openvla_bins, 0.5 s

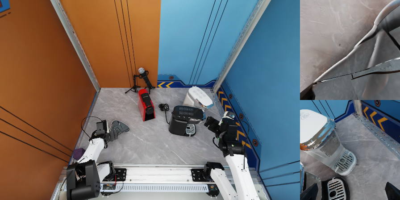R 408 139 770, 23 -30 93, 87 49 -6, 95. L -303 268 908, -12 21 97, 97 -21 16, 95. Camera 896, -1 -63 -78

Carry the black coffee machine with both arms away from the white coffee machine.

131 128 129 134 105 139 255 140 116 79 132 131 124 255
